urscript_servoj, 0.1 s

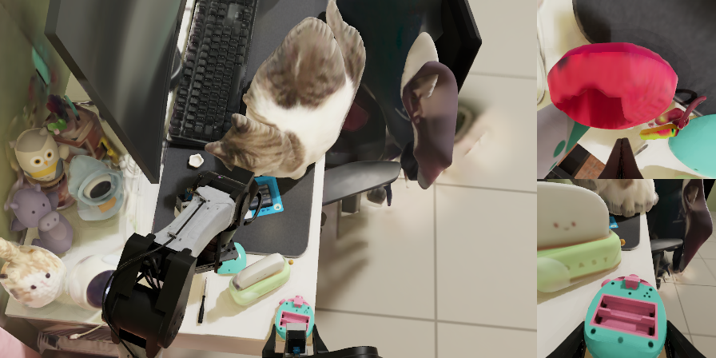R joints 91 115 33 -30 71 112, 158 -51 13, 95 -11 -30, -12 -99 0, 69. L joints -29 118 81 -70 -15 -47, 289 119 34, -12 36 -93, 25 -89 -37, 2. Camera -115 27 1219, 43 -5 -90, -11 -99 0
servoj([1.5822, 2.0149, 0.5811, -0.5149, 1.2422, 1.9627]) # right
rq_move(70) # right
servoj([-0.5023, 2.0562, 1.4067, -1.2153, -0.2544, -0.8220]) # left
rq_move(249) # left

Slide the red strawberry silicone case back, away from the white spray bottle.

rq_move(85) # right
servoj([-0.4778, 2.0965, 1.4369, -1.2189, -0.2833, -0.7937]) # left
rq_move(250) # left
